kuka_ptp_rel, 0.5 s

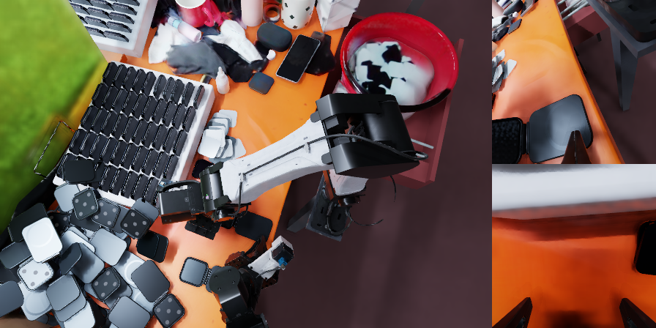R joints 32 96 52 -36 7 31, 271 -76 28, 21 -1 -98, 0 -100 1, 86. L joints -46 94 10 43 34 55, 131 -49 16, 4 -84 -54, -88 22 -41, 0. Camera 146 7 770, 11 -28 -96, -93 -36 0

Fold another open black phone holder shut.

R: PTP_REL {A1 -0.40, A2 1.01, A3 1.56, A4 -1.41, A5 -0.61, A6 -0.25}
R: GRIP(44.4)
L: PTP_REL {A1 -0.02, A2 0.27, A3 0.03, A4 0.15, A5 0.11, A6 0.03}
